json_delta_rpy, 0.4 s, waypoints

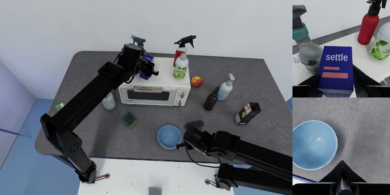R 155 -151 110, 49 14 -86, 26 -96 -1, 0. L 424 51 305, 74 -42 -53, -49 -87 0, 36. Camera -125 41 845, 56 1 -83, 3 -100 1

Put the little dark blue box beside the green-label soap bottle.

{"right": {"position": {"x": -0.3, "y": 0.2, "z": -0.2}}, "left": {"position": {"x": 31.4, "y": -54.5, "z": -6.0}, "rotation": {"roll": 0.5, "pitch": -0.3, "yaw": -1.7}, "grip": 0.00}}
